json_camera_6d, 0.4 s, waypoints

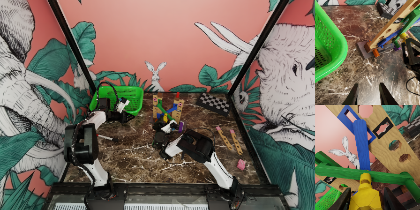R 46 92 903, 27 -76 59, 70 58 43, 50. L -166 72 899, 75 6 65, 63 20 -75, 32. Camera 879, 1 -64 -77
{"right": {"position": [0.046, 0.092, 0.903], "rotation": [0.666, -0.295, -0.685, 0.696, 0.578, 0.427], "gripper": 0.050}, "left": {"position": [-0.166, 0.072, 0.899], "rotation": [0.179, -0.977, -0.115, 0.632, 0.204, -0.748], "gripper": 0.032}}

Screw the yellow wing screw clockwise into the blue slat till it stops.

{"right": {"position": [0.045, 0.093, 0.898], "rotation": [-0.220, -0.650, -0.727, 0.936, 0.070, -0.346], "gripper": 0.051}, "left": {"position": [-0.165, 0.072, 0.898], "rotation": [0.184, -0.976, -0.119, 0.629, 0.210, -0.749], "gripper": 0.032}}
